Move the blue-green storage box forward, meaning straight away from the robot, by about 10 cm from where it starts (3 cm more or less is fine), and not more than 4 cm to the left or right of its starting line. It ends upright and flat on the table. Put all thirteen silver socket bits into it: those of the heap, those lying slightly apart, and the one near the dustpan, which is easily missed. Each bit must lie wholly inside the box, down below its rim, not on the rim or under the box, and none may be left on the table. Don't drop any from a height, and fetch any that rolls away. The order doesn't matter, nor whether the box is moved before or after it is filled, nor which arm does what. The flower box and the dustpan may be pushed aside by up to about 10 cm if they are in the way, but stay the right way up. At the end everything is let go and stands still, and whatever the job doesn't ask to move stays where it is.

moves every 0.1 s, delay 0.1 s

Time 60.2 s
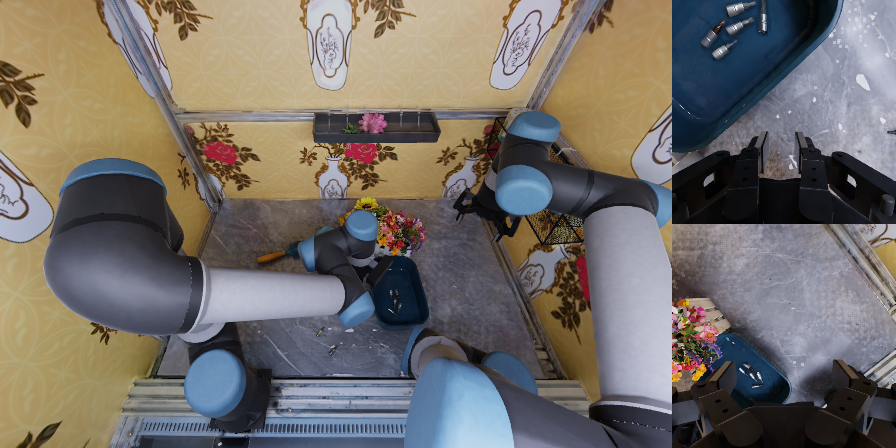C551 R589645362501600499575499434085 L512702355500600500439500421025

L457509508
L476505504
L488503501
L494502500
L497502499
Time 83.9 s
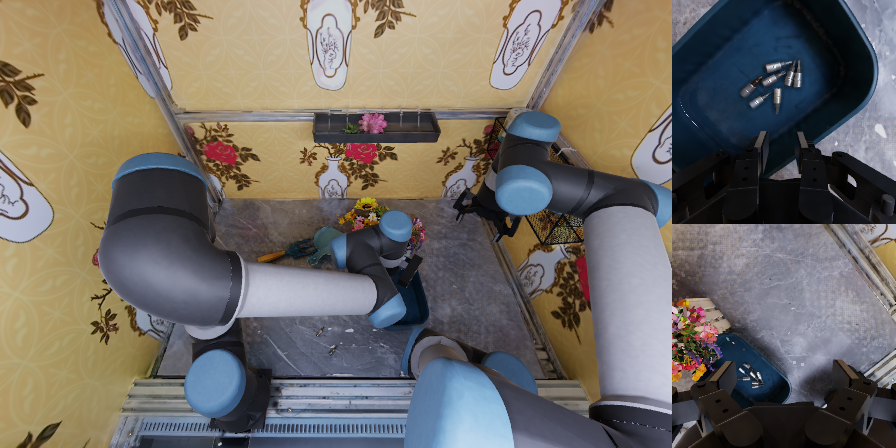C551 R589645362501600499575499434085 L531699353500600500441500419025

L375518508500522500500
L401515504499518500500
L399517497499518500500
L402519491499518500500
L403520487500518500500
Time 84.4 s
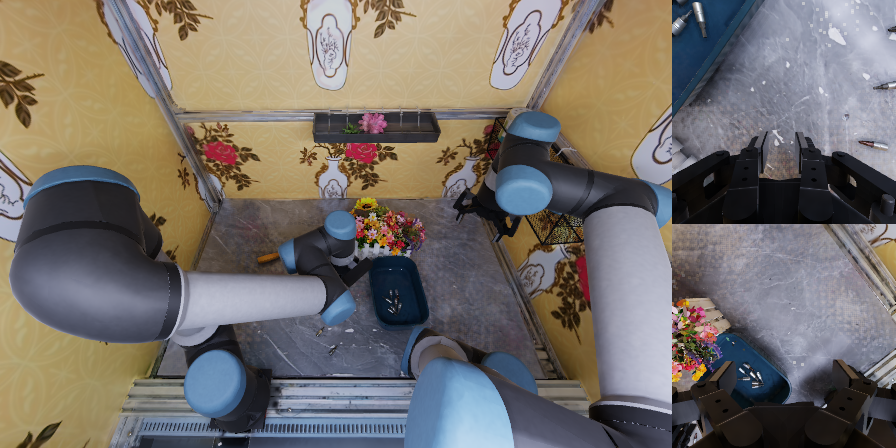C551 R589645362501600499575499434085 L502703356500600500427500431025

L412520484500516500500
L431517485500513500500
L454512489500508500500
L472508493500505500500
L485505496
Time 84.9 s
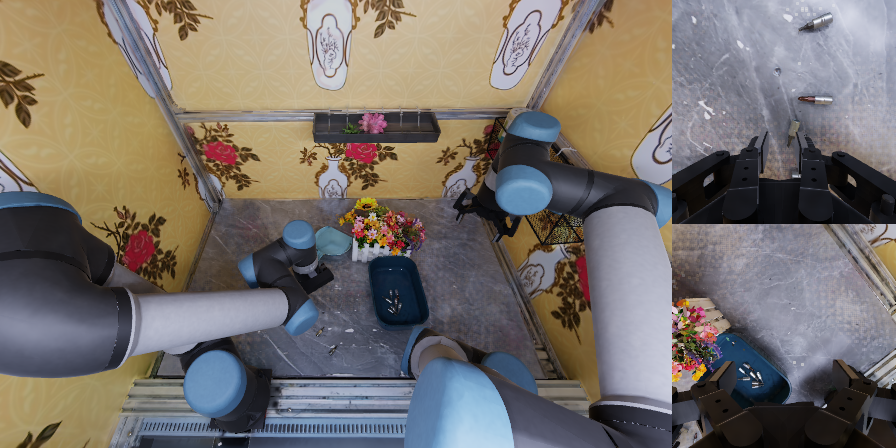C551 R589645362501600499575499434085 L476708352500600500417500444025

L492503497
L496502498
L498501498
L499501499
hold
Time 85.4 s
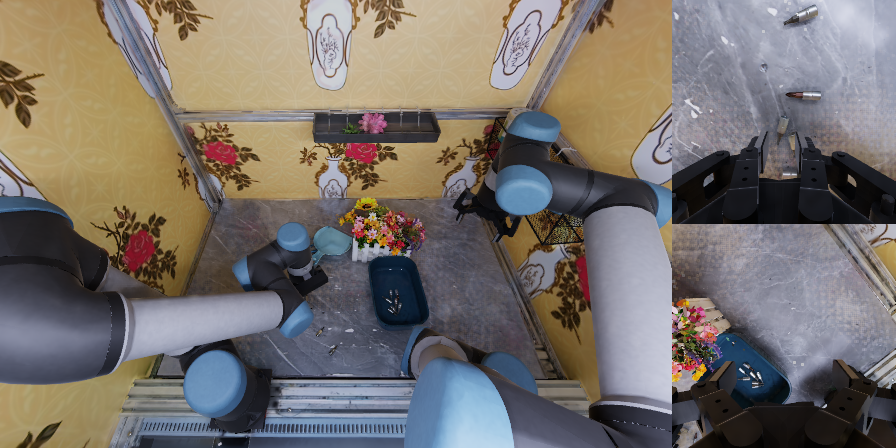C551 R589645362501600499575499434085 L473709352500600500416500446025

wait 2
L501506498
L502511496
L503517494500499500500
L503520493
L503518494
L502518496
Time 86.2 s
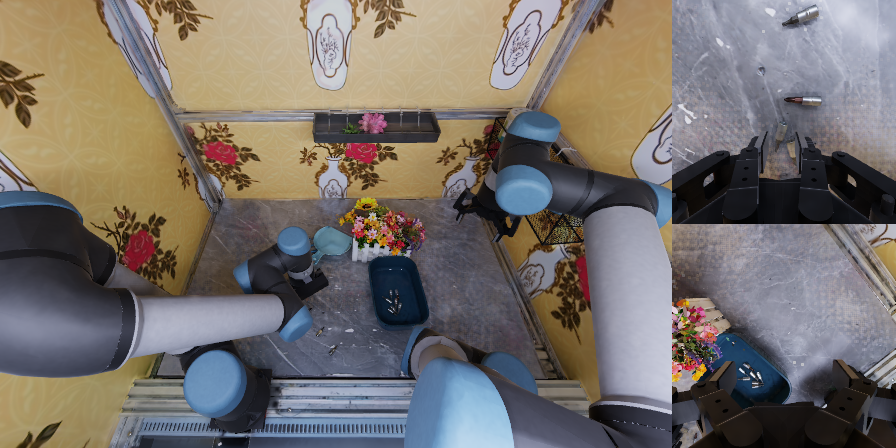C551 R589645362501600499575499434085 L474713350500600500416500445025

L501517498
L501517499
L501515499
L501513499
L501510499
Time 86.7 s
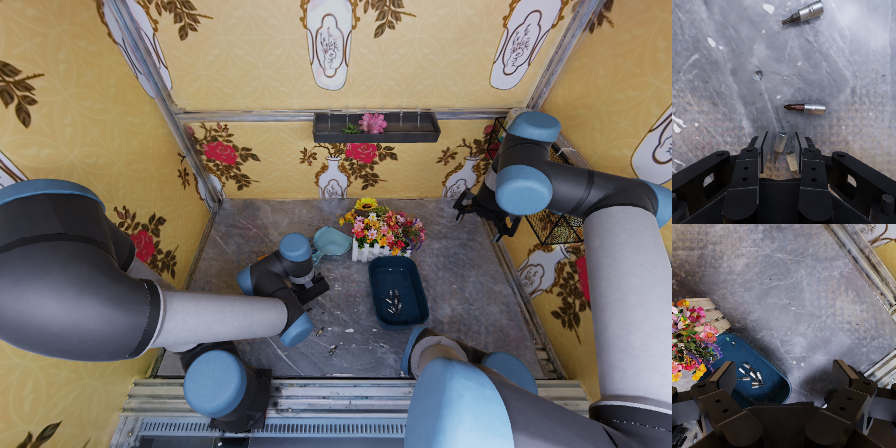C551 R589645362501600499575499434085 L474717350500600500417500445025

L500507499
L500505500
L500503500500499501475
L500501500500499501475
L500499500500499501475
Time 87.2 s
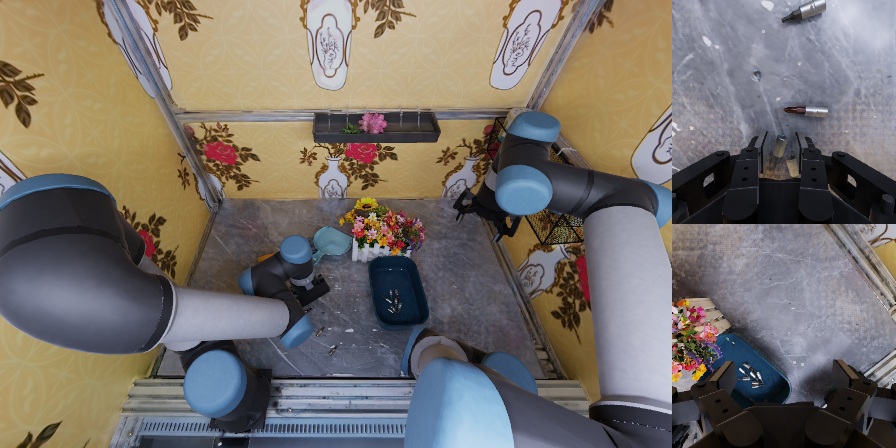C551 R589645362501600499575499434085 L474719350500600500417500445025

L500498500
L501491500500500500490
L501485500500500500490
L502480501500500500490
L502477501
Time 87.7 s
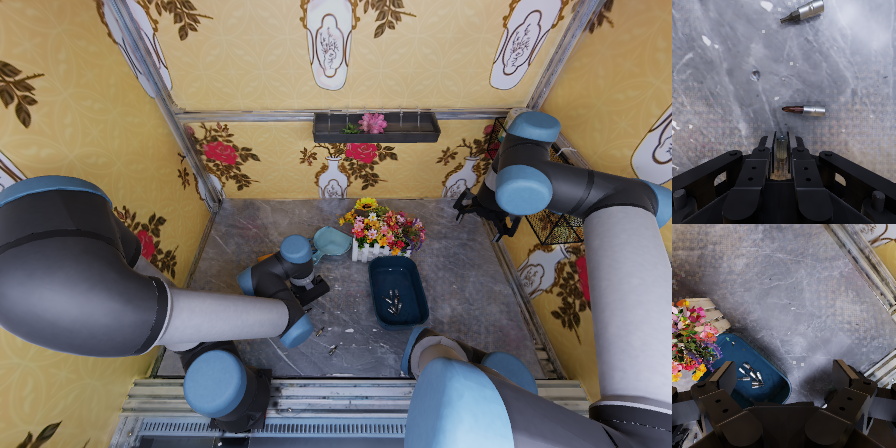C551 R589645362501600499575499434085 L474718349499600500417500444010

L502477501
L502482501
L502488501
L502493501
L501496501
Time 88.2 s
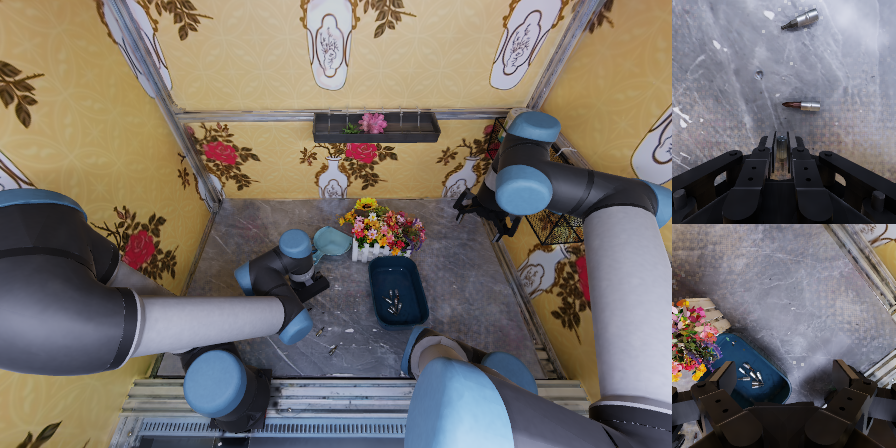C551 R589645362501600499575499434085 L474713349499600500417499444010

L501497501
L501498501
L501498501
L501499501
hold
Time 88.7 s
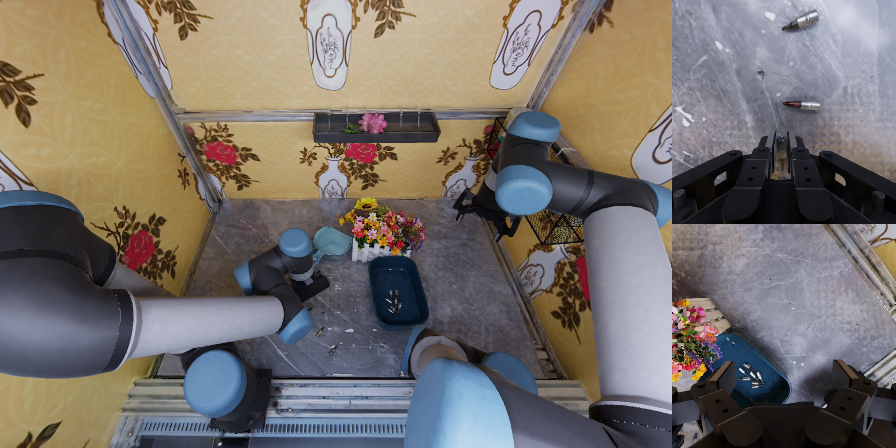C551 R589645362501600499575499434085 L474712349499600500417499444010

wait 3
L507498502500502500490
L527492509500507500490
L557484518500515500490
L591476525500523500490
L622470528500531500490
L603476522499526500490
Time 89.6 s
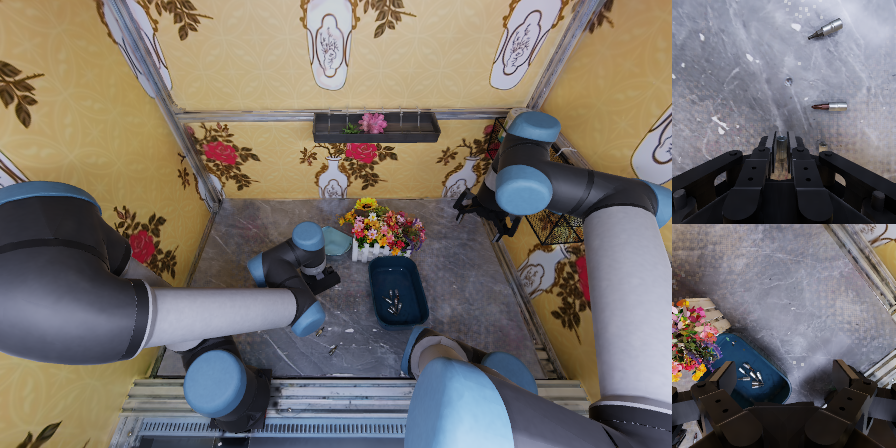C551 R589645362501600499575499434085 L486709353500600500412500453010

L618476518499529500490
L625477511499531500490
L600483506500525500490
L605484501500526500490
L596487497500524500490
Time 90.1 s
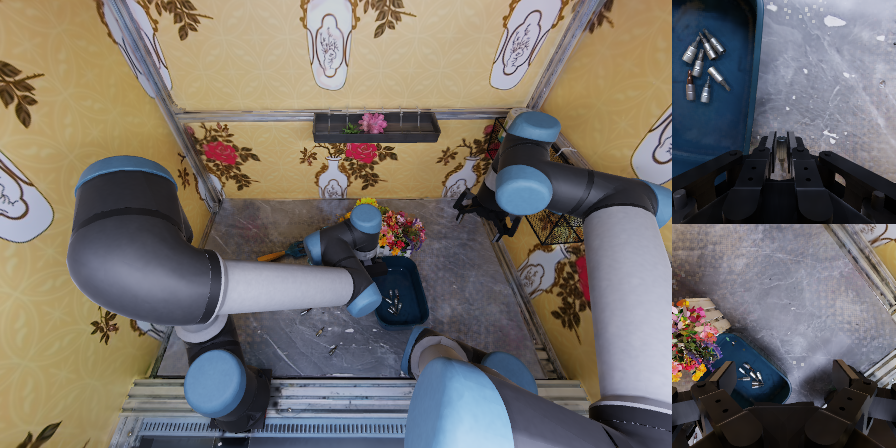C551 R589645362501600499575499434085 L520701359500600500402500481010

L581490495500520501490
L558494495500514501490
L535497496500509501490
L519499497500505500490
L509501498
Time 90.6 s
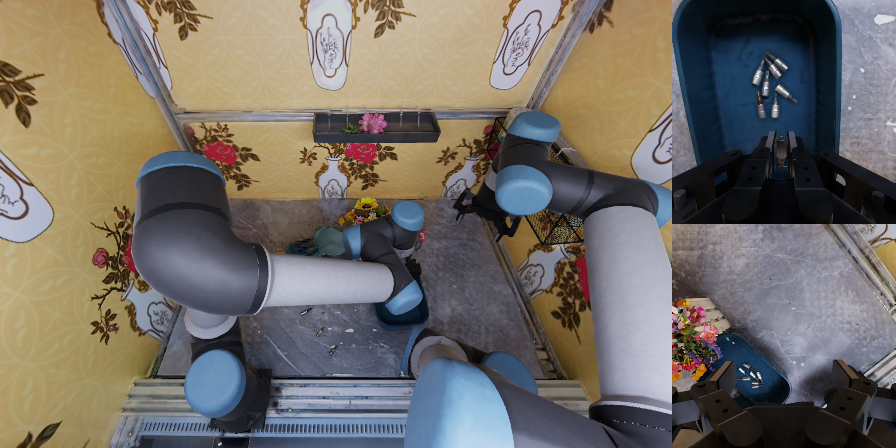C551 R589645362501600499575499434085 L542698358500600500400500500010

L504501498
L502502498
L501501499
hold
hold
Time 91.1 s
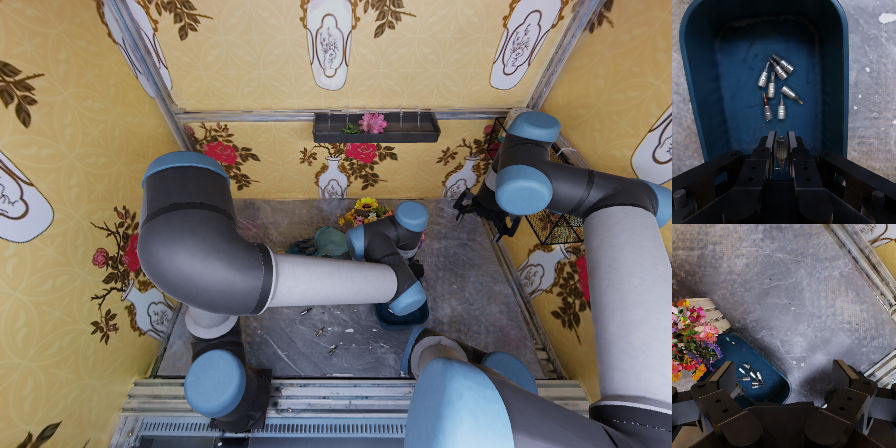C551 R589645362501600499575499434085 L543698358500600500400500501010

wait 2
L500506500
L499512500
L499518500
L499522500
L498524500
L498525500
L498525500
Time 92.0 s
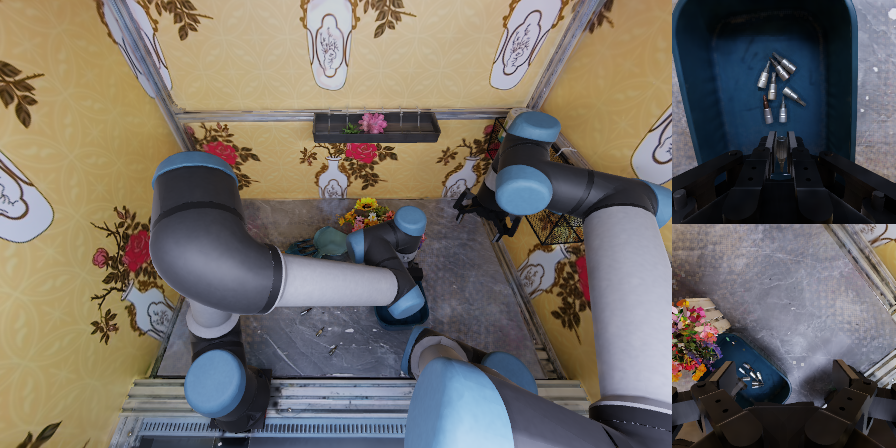C551 R589645362501600499575499434085 L544703358501600500400501502010

L498526499
L498526499
L498525499
L498519500
L498515500
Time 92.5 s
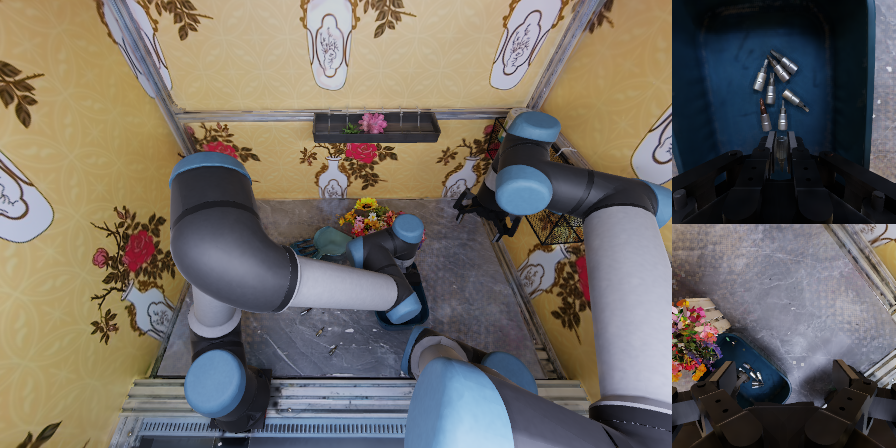C551 R589645362501600499575499434085 L544709358501600500400501502010

L498511500
L498508500500499501516
L498505499500499501516
L498497499500499501516
L498490500500500501516
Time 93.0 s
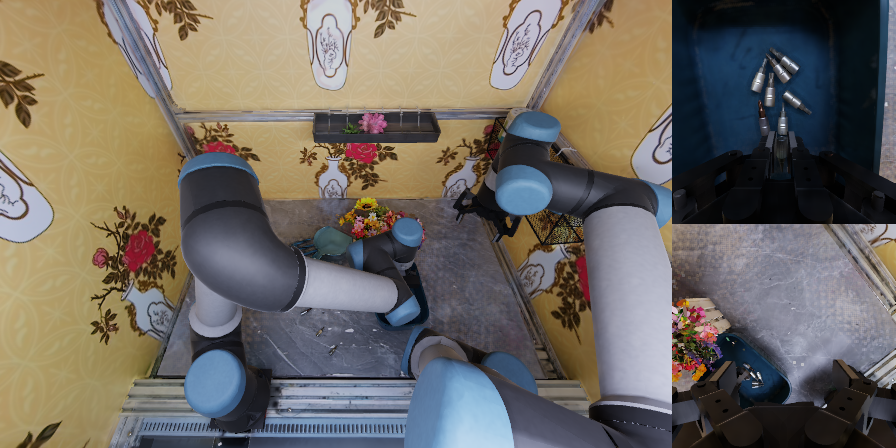C551 R589645362501600499575499434085 L544713358500600500400500501015

L498485500500500501505
L498480500500502500500
L498477500500504500500
L498480500500504500500
L497479499500505500500
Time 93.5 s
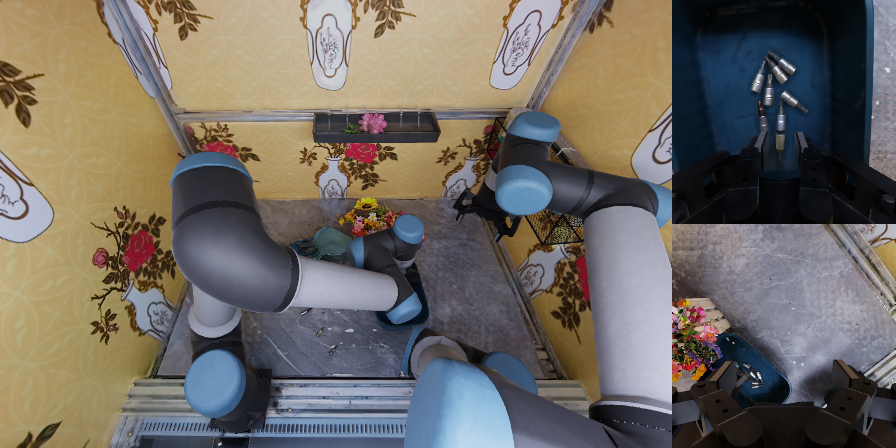C551 R589645362501600499575499434085 L543709358500600500400500502025

L496478499500505500500
L497481499500504500500
L497486499500503500500
L498490500
L499494500
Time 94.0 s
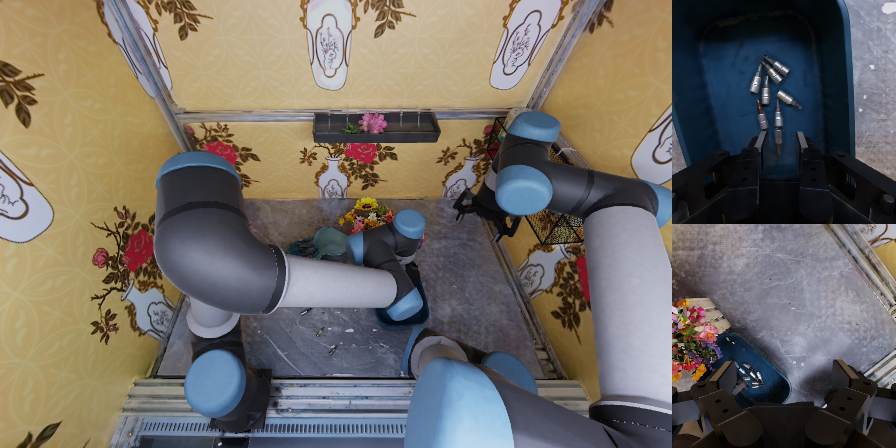C551 R589645362501600499575499434085 L543704357499600500400499507025

L499496500
L500496500
L500497500
L500498500
hold
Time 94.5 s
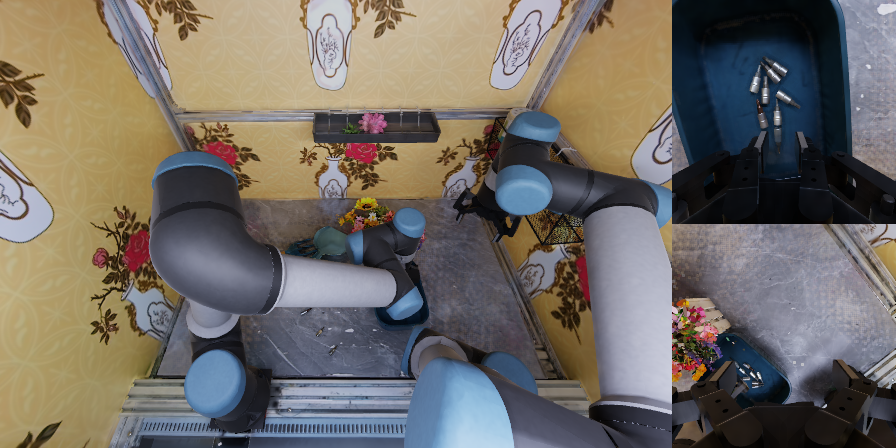C551 R589645362501600499575499434085 L542703357499600500400499508025

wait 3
L494499496500502500500
L479496483500506500500
L455493465500513500500
L427492447500520500500
L402496432500527500500
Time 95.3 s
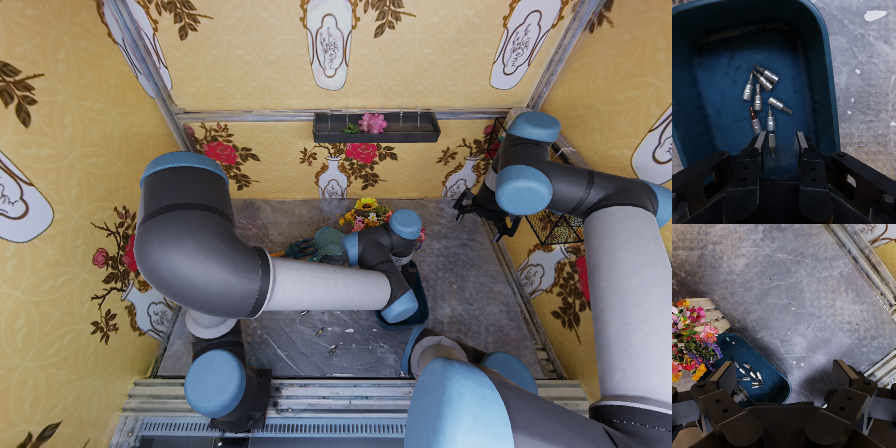C551 R589645362501600499575499434085 L538701354500600500401500512025

L416499444500523500500
L403508441500526500500
L397518442500527500500
L391527444500528500500
L396532450500527500500
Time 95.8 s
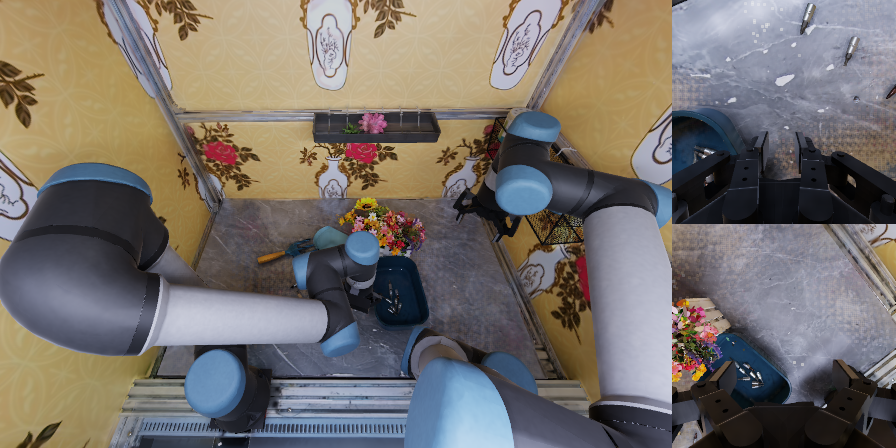C551 R589645362501600499575499434085 L511701336500600500407500537025

L416530462500522500500
L442523475500515500500
L465516485500509500500
L481509492500505500500
L491505496
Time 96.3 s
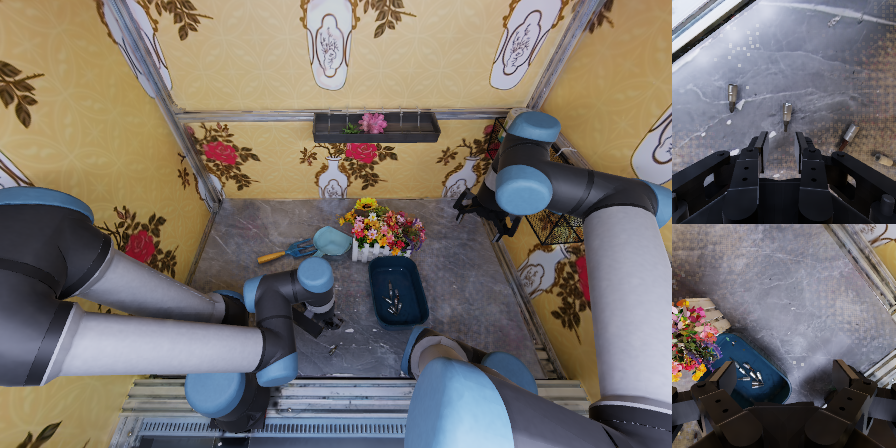C551 R589645362501600499575499434085 L488708325500600500417500555025

L495503498
L497502499
L498502499
hold
hold
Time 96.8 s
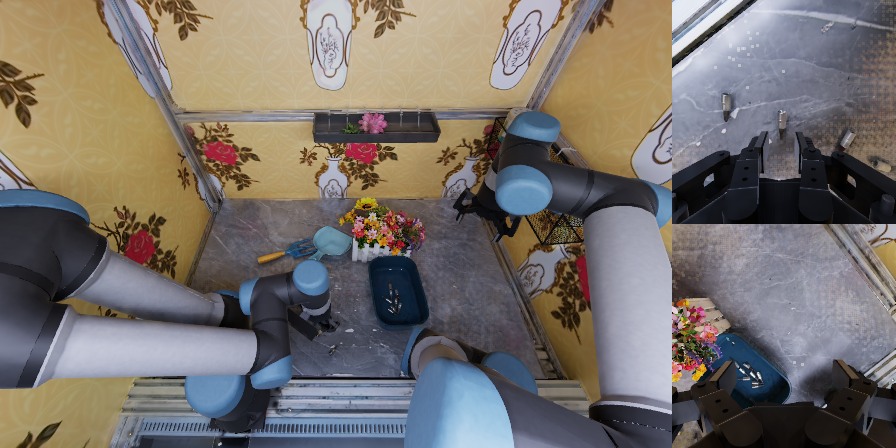C551 R589645362501600499575499434085 L486709325500600500418500557025

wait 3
L500505499
L499511498500501500500
L498516496
L496520495500502500500
L497517495
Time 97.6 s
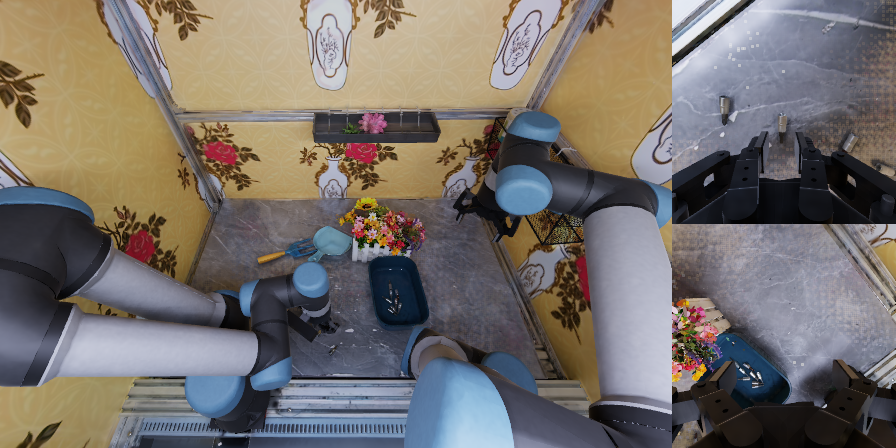C551 R589645362501600499575499434085 L486711324500600500418500557025

L497517497
L498517498
L499517499
L499515499
L499512500
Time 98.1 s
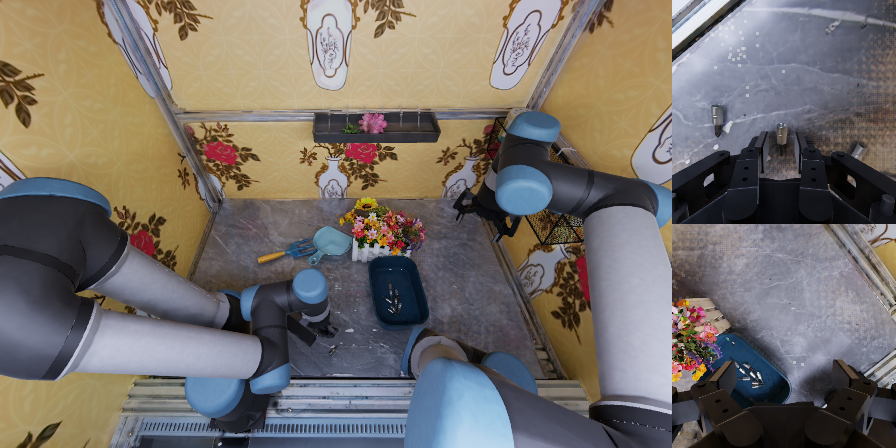C551 R589645362501600499575499434085 L485717323500600500419500558025

L499510500
L499507500
L500504500
L500502500500500500475
L500501500500500500475
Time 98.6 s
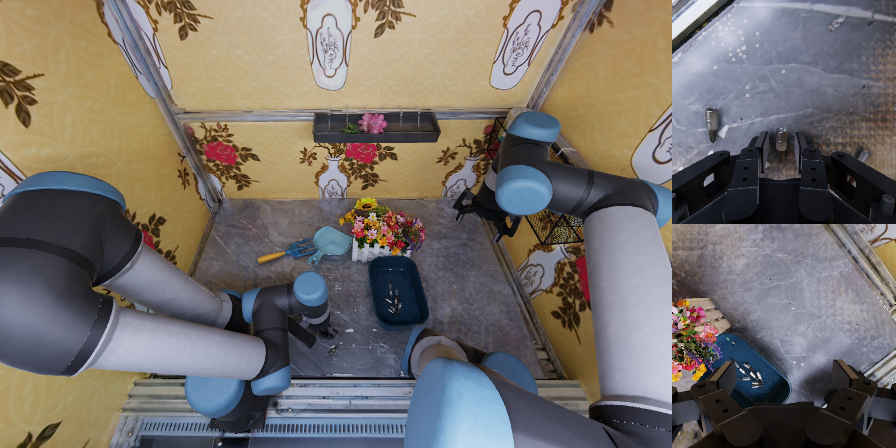C551 R589645362501600499575499434085 L485719323500600500419500558025

L500499500500500500475
L499498500500500500476
L499492500500500501490
L500486500500500500490
L500480500500500500490
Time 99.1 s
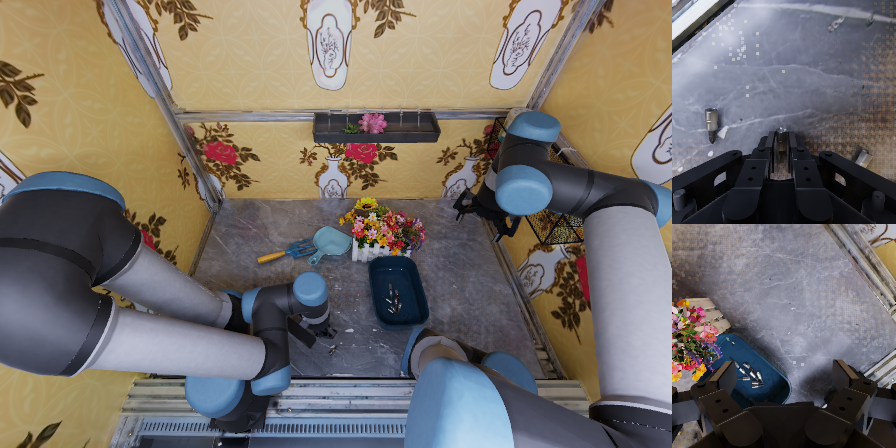C551 R589645362501600499575499434085 L485719323500600500419500558010

L501477500
L501477500
L501482501
L501488501
L502492501
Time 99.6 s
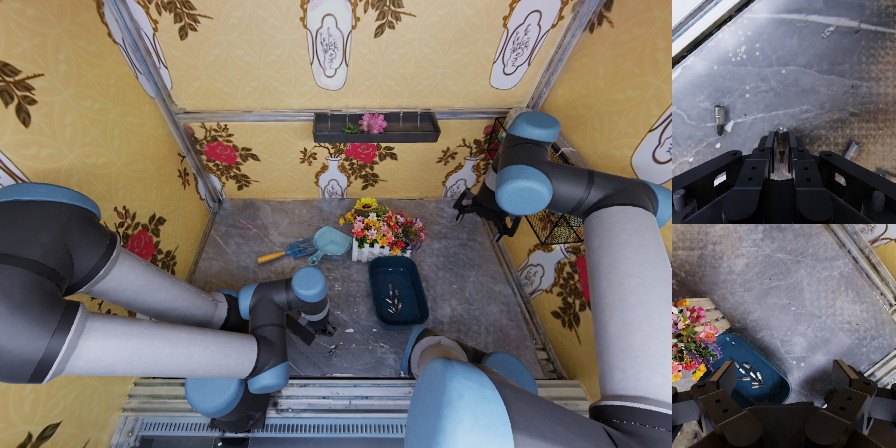C551 R589645362501600499575499434085 L485714323500600500419500558010

L502495501
L502497500
L501498500
hold
hold
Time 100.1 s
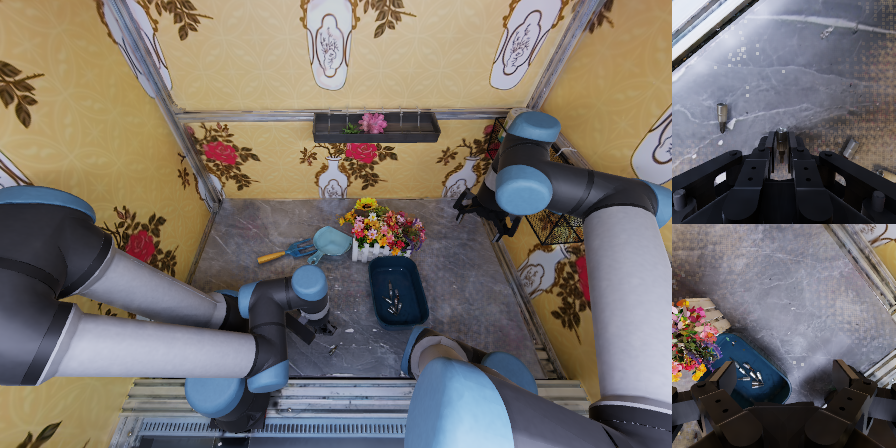C551 R589645362501600499575499434085 L485712323500600500419500558010

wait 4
L505498502
L520491507
L542482515500501500490
L567474525
L592469537500502501490
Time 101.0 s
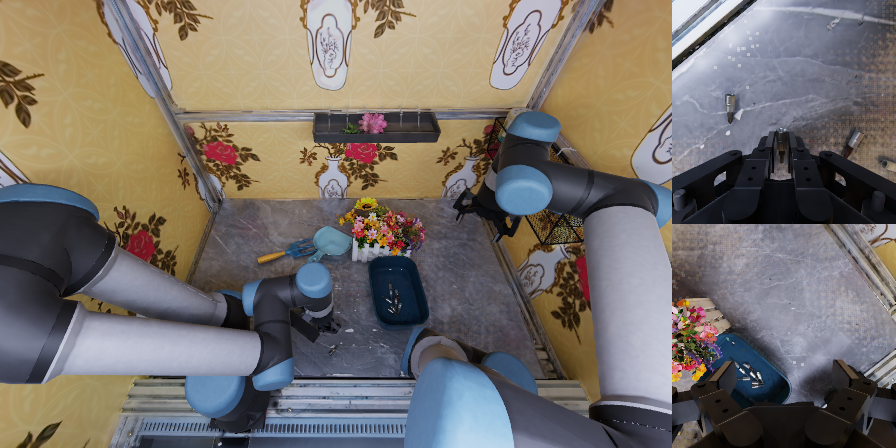C551 R589645362501600499575499434085 L490710324500600500419500559010

L611468548
L591477541
L598482548500502500490
L601489553
L605495560500502500490
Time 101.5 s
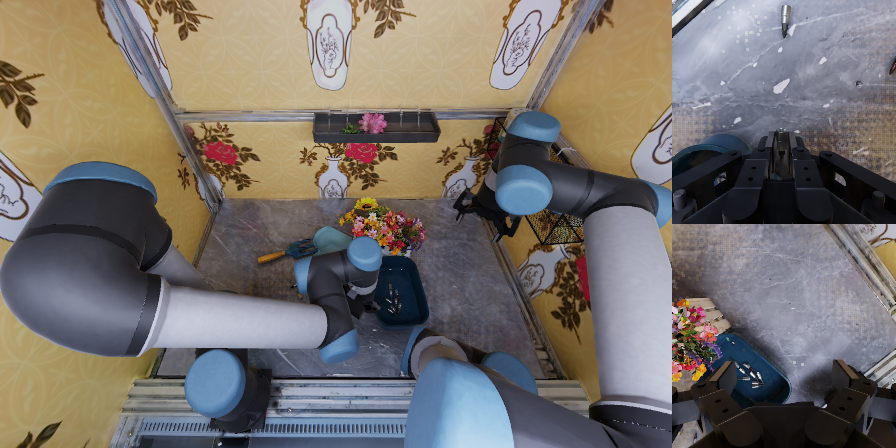C551 R589645362501600499575499434085 L518701336500600500420500560010

L603501562
L590507558
L568509546
L544508532
L525506519
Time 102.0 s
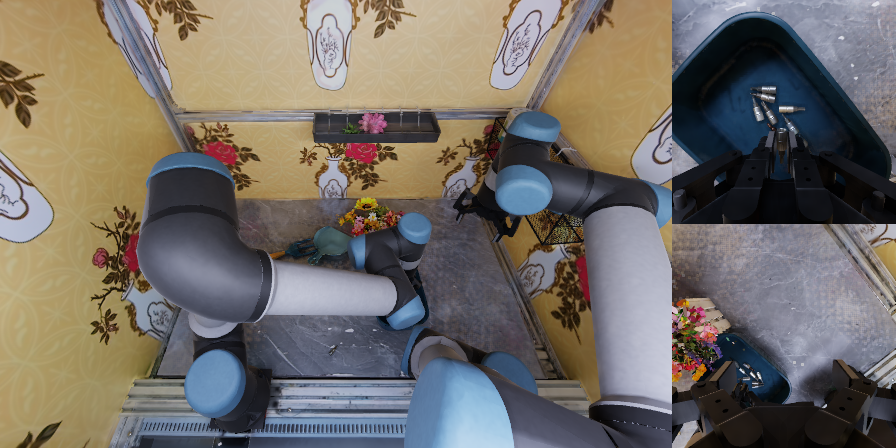C551 R589645362501600499575499434085 L545700351500600500421500561010

L512504510
L505503505
L502503503
L500502502
hold
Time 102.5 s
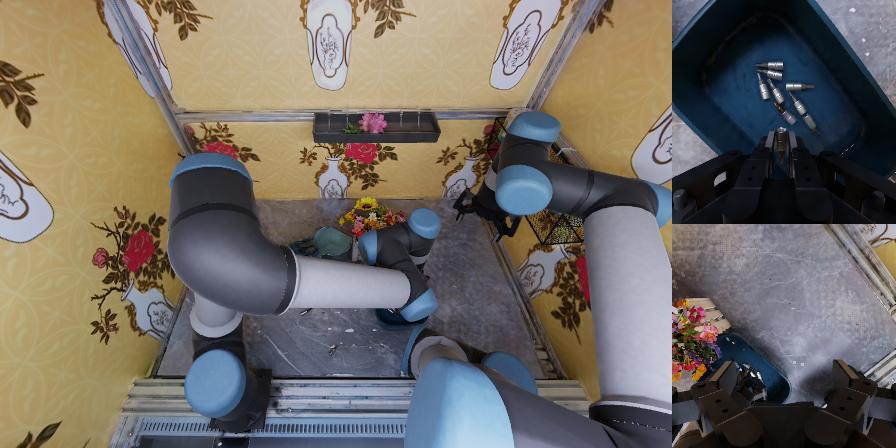C551 R589645362501600499575499434085 L551702356500600500421500561010

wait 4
L499506499
L499512499
L500517499
L500522499
L500523499
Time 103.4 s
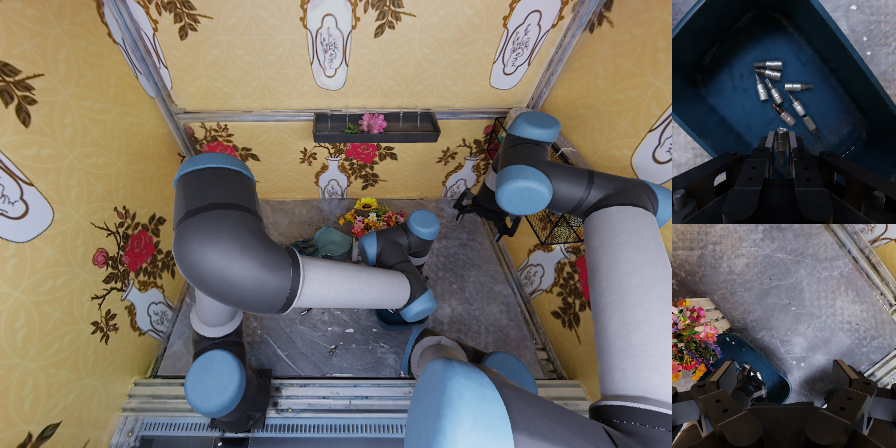C551 R589645362501600499575499434085 L551704356500600500421500561010

L500524499
L500523499
L500521499
L500517500
L500513500
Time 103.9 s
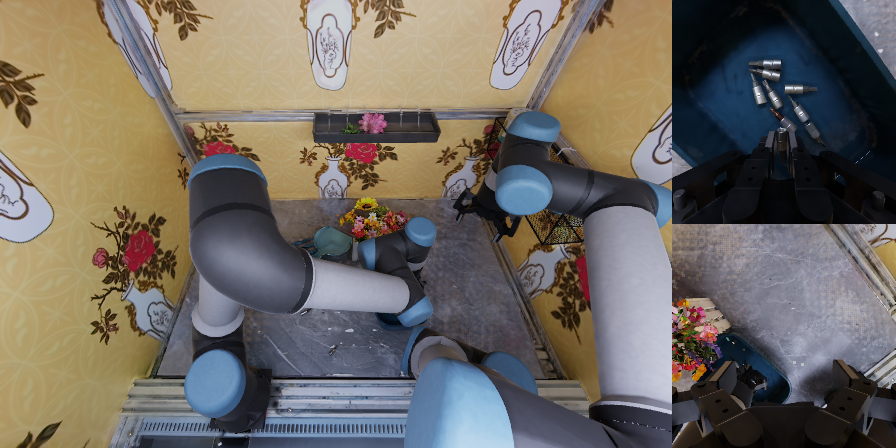C551 R589645362501600499575499434085 L551711356500600500421500561010

L500509500500501500515
L500505499500501500515
L500497499500501500515
L500490499500501500515
L500484499500500500506
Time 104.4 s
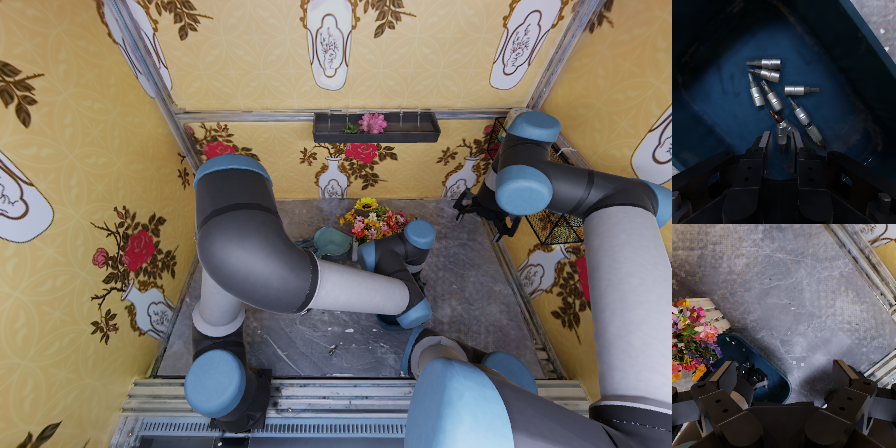C551 R589645362501600499575499434085 L551713356500600500421500562022

L501479500
L502475500
L502477500
L502482500
L502487500
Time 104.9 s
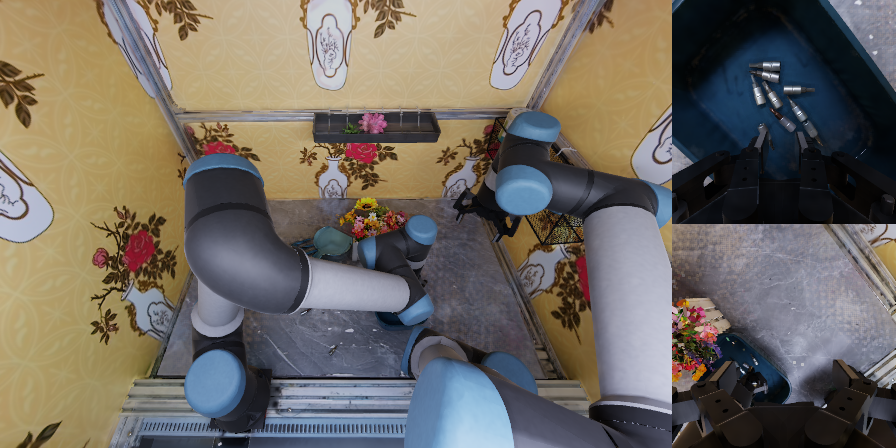C551 R589645362501600499575499434085 L551708356499600500421500562025

L502491500
L502494500
L502495500
L502496500
L502497500
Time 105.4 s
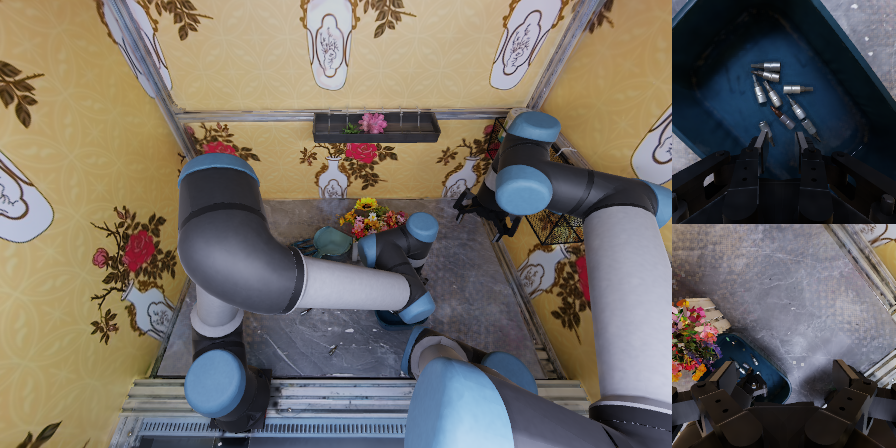C551 R589645362501600499575499434085 L551706356499600500421500562025

L502498500
hold
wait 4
L496499495
L487496481
L473491460500501500500
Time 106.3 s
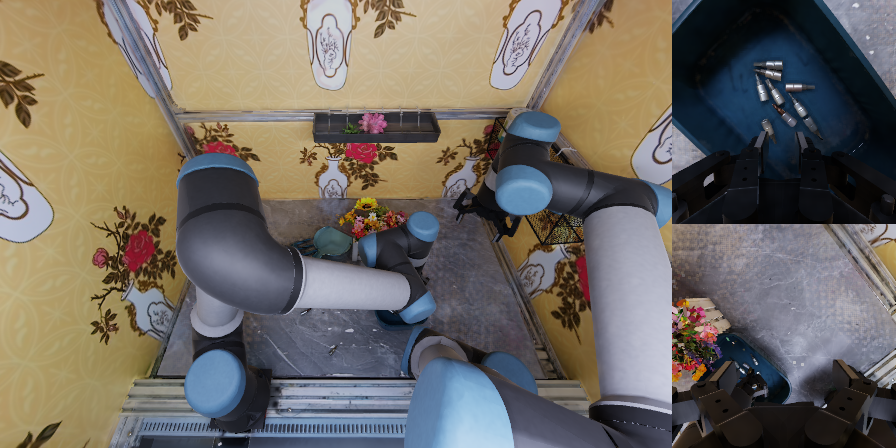C551 R589645362501600499575499434085 L551705356500600500421500562025

L455488438
L435489420500502500500
L416493409
L429497428
L418504429500502501500
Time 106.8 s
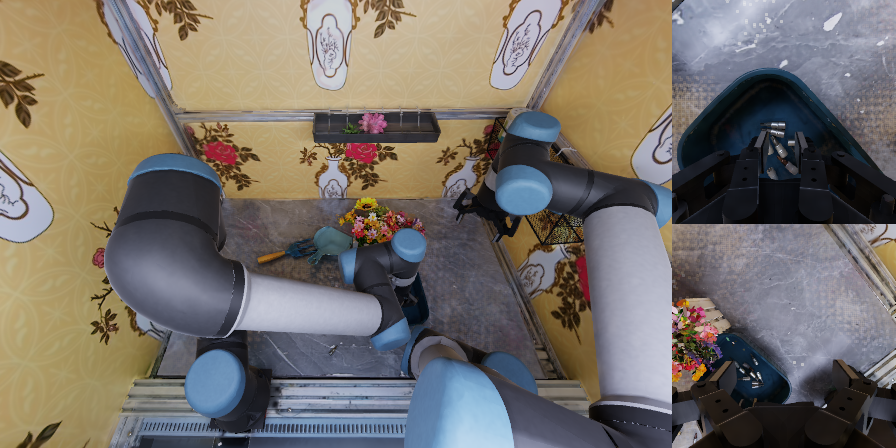C551 R589645362501600499575499434085 L537701337500600500422500563025

L411512434
L403520437
L402526444500502500500
L412528456
L431525469
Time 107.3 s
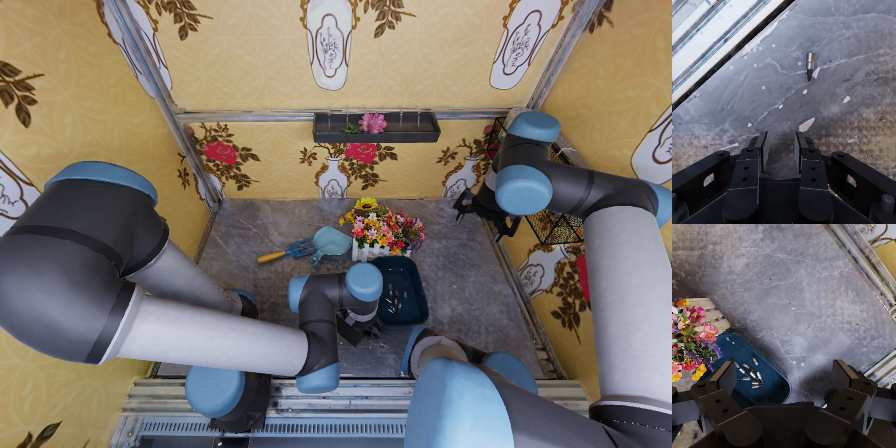C551 R589645362501600499575499434085 L511704317500600500423500564025

L454519482
L472513490
L485508495
L492505498
L495503499
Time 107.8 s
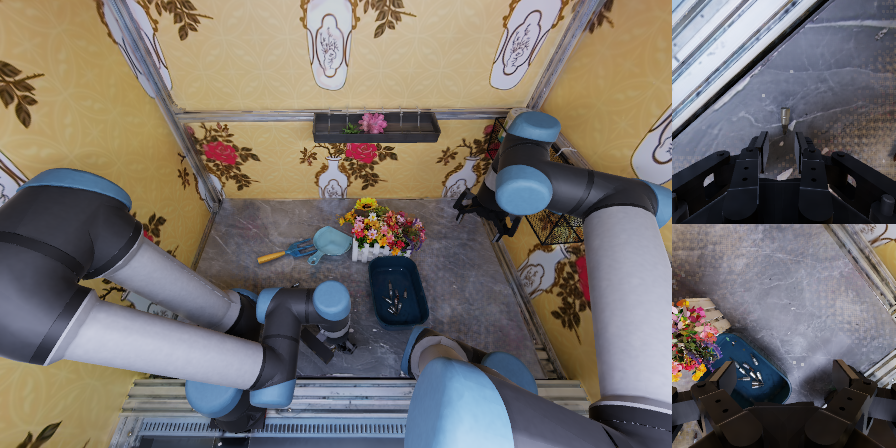C551 R589645362501600499575499434085 L498709311500600500424500565025

L497502500
L498501500
hold
hold
hold
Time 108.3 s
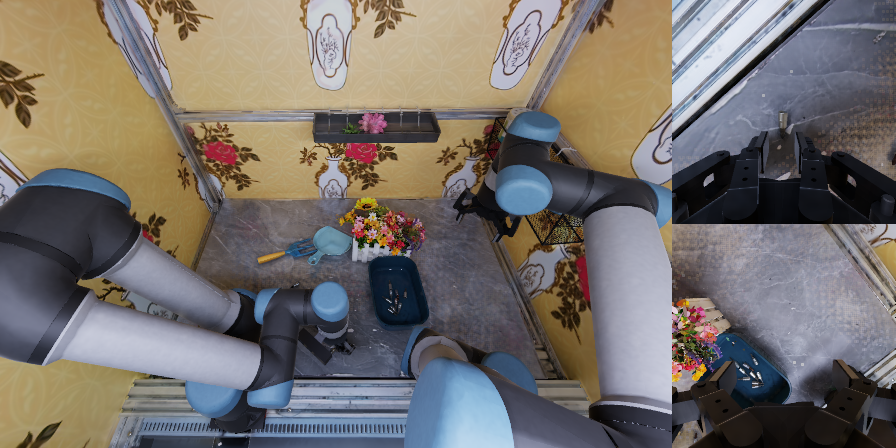C551 R589645362501600499575499434085 L497710311500600500424500565025

hold
L499506499500501500500
L497511497500503500500
L496517495500504500500
L495520494500504500500
L496522495500503500500
L497523497
L498521498
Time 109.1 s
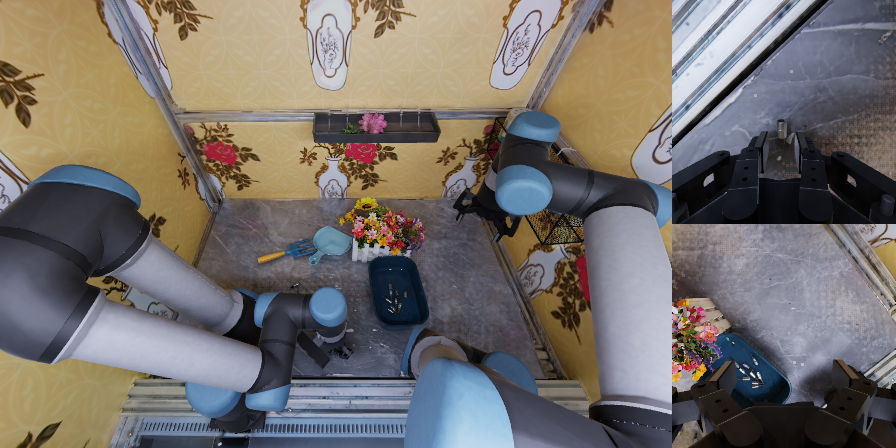C551 R589645362501600499575499434085 L496714310500600500426500567025

L499517499
L500513500
L500509500
L500506500
L500503500500501500475
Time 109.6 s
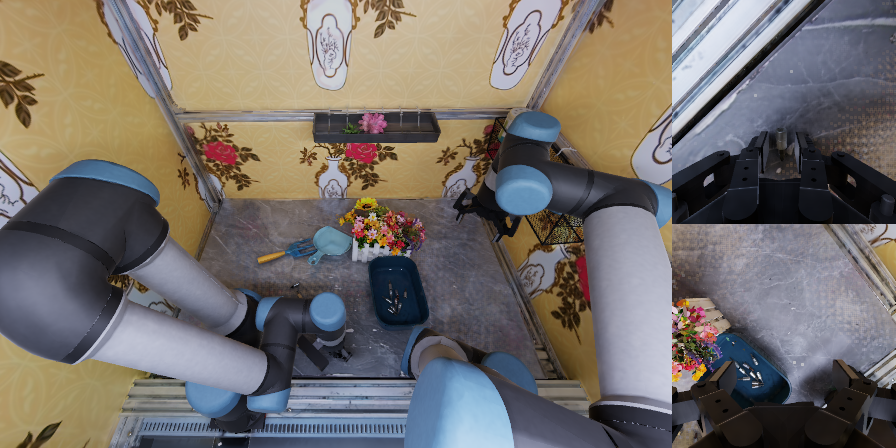C551 R589645362501600499575499434085 L495719310500600500426500567025

L500502500500501500475
L500499500500501500475
L500498500500500500476
L500492500500500500490
L500486500500500500490
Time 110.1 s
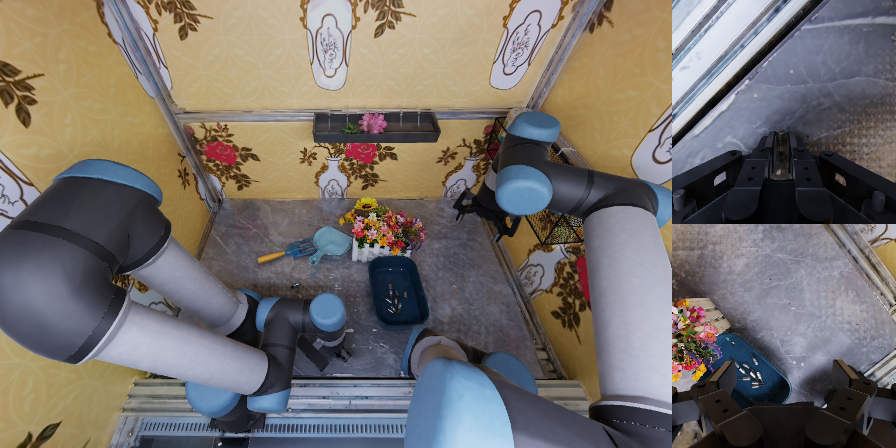C551 R589645362501600499575499434085 L495719310500600500426500568010

L501484500500500500490
L502480501
L503478501
L503481501
L504480502
